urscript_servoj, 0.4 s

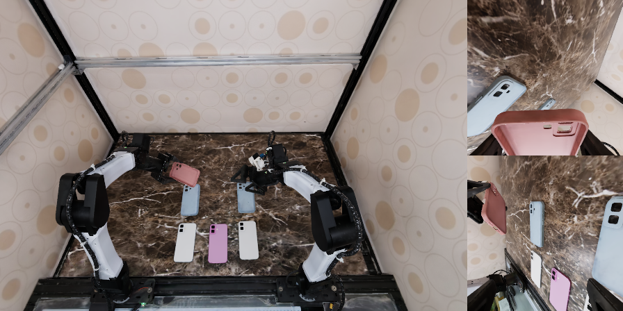R joints 14 98 64 -28 -47 29, 341 -92 140, 13 79 -59, 3 -60 -80, 94. L joints -3 110 79 -36 37 -67, 424 176 116, 27 -63 -73, 73 -36 58, 74. Camera -133 -62 885, 64 0 -77, -1 -100 0
servoj([0.2419, 1.7067, 1.1135, -0.4823, -0.8238, 0.5004]) # right
rq_move(3) # right
servoj([-0.0486, 1.9208, 1.3779, -0.6306, 0.6545, -1.1625]) # left
rq_move(55) # left

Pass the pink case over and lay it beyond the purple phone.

servoj([0.2148, 1.6264, 0.9581, -0.0148, -1.1885, 0.6696]) # right
rq_move(1) # right
servoj([-0.0937, 1.7971, 1.2400, -0.3882, 0.9296, -0.9830]) # left
rq_move(88) # left
